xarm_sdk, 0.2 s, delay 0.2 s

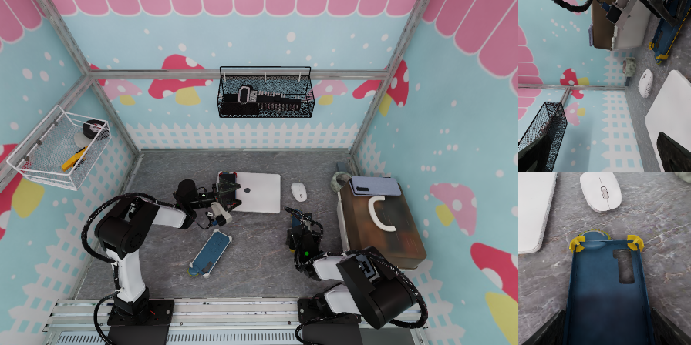R 277 -250 26, 78 -8 -62, -12 -99 -2, 79. L 362 0 167, 20 -98 -2, -6 1 -100, 100. Camera -115 -71 896, 63 -1 -78, -1 -100 1
right.set_servo_cartesian([276.5, -250.2, 25.7, -178.2, -51.4, -8.2])
right.set_gripper_position(676)
left.set_servo_cartesian([361.9, 0.1, 167.3, -91.0, -3.3, -168.6])
left.set_gripper_position(848)

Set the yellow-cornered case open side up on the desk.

right.set_servo_cartesian([270.6, -255.2, 19.6, -179.4, -49.6, -8.0])
right.set_gripper_position(619)
left.set_servo_cartesian([362.0, 2.1, 172.1, -90.5, -0.8, -168.1])
left.set_gripper_position(850)
